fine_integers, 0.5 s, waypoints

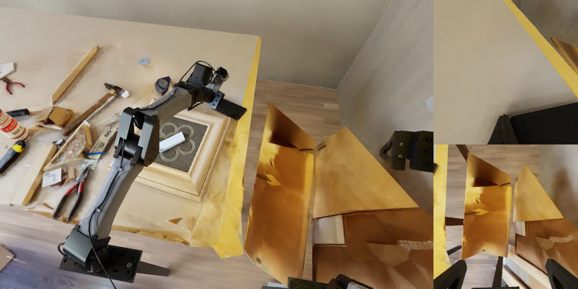R 269 -361 327, 49 -3 -87, -2 -100 2, 92. L 649 75 14, 60 -40 -69, -53 -85 2, 0. Camera -2 -16 715, 52 8 -85, 16 -99 0
26854,-36081,32704,30105,-267,7897,9200,64945,7466,1447,25907,-7363,10907,0

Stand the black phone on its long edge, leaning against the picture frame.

26850,-36077,32715,30104,-268,7902,9200,64727,6192,1431,26389,-6932,11131,0
